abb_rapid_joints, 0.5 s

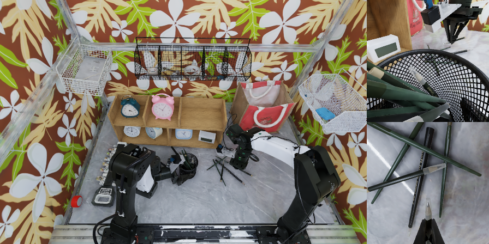R joints 26 102 70 -58 0 -31, 284 -164 49, 0 -1 -100, 84 -54 0, 6. L joints -20 117 20 81 48 12, 282 66 47, 34 -92 -19, -94 -35 1, 83. Camera -124 97 872, 64 -1 -77, 0 -100 1
T_ROB_R: MoveAbsJ [26.3,101.9,70.0,-57.5,0.5,-30.5], vmax, fine, tool0;
T_ROB_R: g_MoveTo 6.3;
T_ROB_L: MoveAbsJ [-20.5,117.4,19.9,81.0,47.7,12.1], vmax, fine, tool0;
T_ROB_L: g_MoveTo 83.2;

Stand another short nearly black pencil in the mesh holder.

T_ROB_R: MoveAbsJ [26.2,99.1,73.6,-64.0,0.5,-30.6], vmax, fine, tool0;
T_ROB_R: g_MoveTo 0.0;
T_ROB_L: g_MoveTo 77.5;
